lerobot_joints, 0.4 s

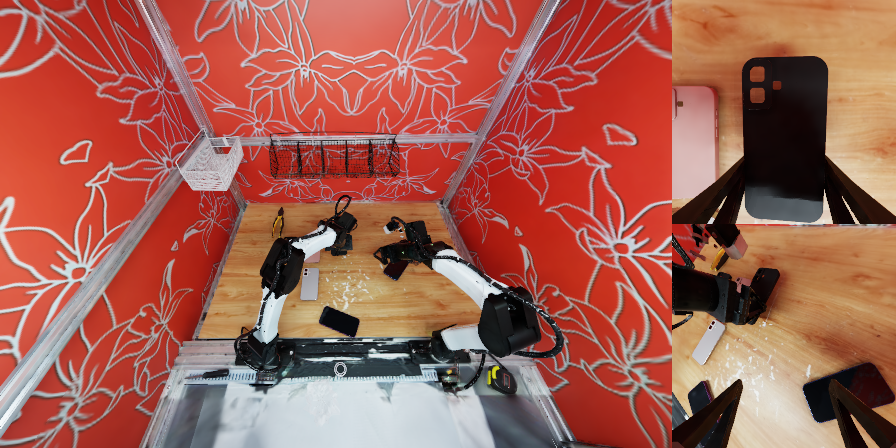R joints 18 79 54 -27 -20 0, 329 -143 140, 46 50 -74, 47 -84 -27, 93. L joints -35 123 96 -42 -12 -35, 421 40 56, 42 -4 -91, 0 -100 5, 74. Camera -142 51 867, 65 0 -76, -1 -100 -1
{"right_j1.pos": 17.8, "right_j2.pos": 79.0, "right_j3.pos": 54.0, "right_j4.pos": -26.7, "right_j5.pos": -20.4, "right_j6.pos": 0.2, "right_grip.pos": 99, "left_j1.pos": -34.5, "left_j2.pos": 123.1, "left_j3.pos": 96.0, "left_j4.pos": -41.9, "left_j5.pos": -12.3, "left_j6.pos": -34.7, "left_grip.pos": 79}

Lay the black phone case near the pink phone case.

{"right_j1.pos": 20.2, "right_j2.pos": 94.3, "right_j3.pos": 69.9, "right_j4.pos": -52.1, "right_j5.pos": 3.0, "right_j6.pos": 44.2, "right_grip.pos": 100, "left_j1.pos": -34.2, "left_j2.pos": 123.1, "left_j3.pos": 94.1, "left_j4.pos": -43.5, "left_j5.pos": -13.2, "left_j6.pos": -34.4, "left_grip.pos": 68}
